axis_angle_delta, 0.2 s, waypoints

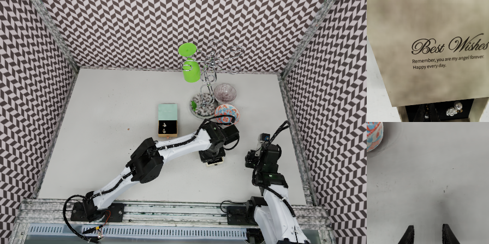R 242 -334 65, 68 -11 -72, -17 -99 0, 30. L 230 -146 30, 2 -8 -100, 23 -97 9, 6. Camera -108 -13 962, 48 -1 -88, 2 -100 2

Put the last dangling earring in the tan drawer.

right position: 0.0 0.0 0.0; rotation: -0.30 -0.81 0.50 0.5
left position: 0.7 0.6 6.0; rotation: -0.87 -0.49 -0.01 5.7; gripper: 0.3
